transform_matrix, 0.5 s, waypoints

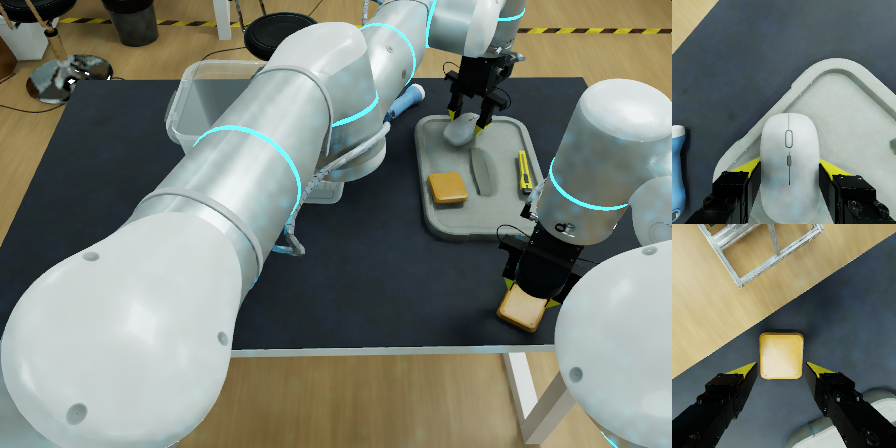R 539 -285 48, 0 0 -100, 55 83 0, 54. L 963 -258 36, 0 1 -100, -74 -67 -1, 55. Camera 53 44 795, 65 -2 -76, -2 -100 1
right matrix: -0.835 0.551 0.002 0.539 0.551 0.835 0.000 -0.285 -0.002 0.001 -1.000 0.048; gripper: 0.054
left matrix: 0.671 -0.742 0.002 0.963 -0.742 -0.671 0.006 -0.258 -0.003 -0.005 -1.000 0.036; gripper: 0.055

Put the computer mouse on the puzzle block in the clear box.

right matrix: -0.835 0.551 0.001 0.539 0.551 0.835 0.000 -0.285 -0.001 0.001 -1.000 0.048
left matrix: 0.463 -0.877 0.132 1.019 -0.882 -0.470 -0.027 -0.189 0.085 -0.104 -0.991 0.180; gripper: 0.015
